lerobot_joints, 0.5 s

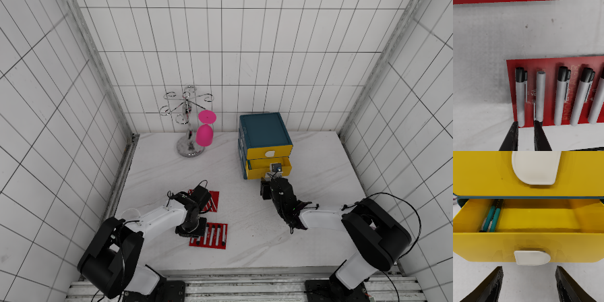R joints 36 94 37 29 28 14, 387 -118 114, 90 9 -42, 10 -99 0, 60. L joints -31 83 43 -48 0 -25, 193 185 42, 4 -3 -100, -13 -99 2, 15. Camera -125 73 906, 64 -1 -77, -1 -100 1
{"right_j1.pos": 36.0, "right_j2.pos": 94.4, "right_j3.pos": 37.5, "right_j4.pos": 28.7, "right_j5.pos": 27.6, "right_j6.pos": 14.0, "right_grip.pos": 64, "left_j1.pos": -31.0, "left_j2.pos": 82.6, "left_j3.pos": 43.4, "left_j4.pos": -47.9, "left_j5.pos": 0.1, "left_j6.pos": -24.5, "left_grip.pos": 16}

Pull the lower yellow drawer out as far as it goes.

{"right_j1.pos": 34.0, "right_j2.pos": 96.6, "right_j3.pos": 39.6, "right_j4.pos": 30.1, "right_j5.pos": 25.4, "right_j6.pos": 12.3, "right_grip.pos": 63, "left_j1.pos": -30.4, "left_j2.pos": 83.0, "left_j3.pos": 42.0, "left_j4.pos": -45.2, "left_j5.pos": -0.2, "left_j6.pos": -23.6, "left_grip.pos": 16}
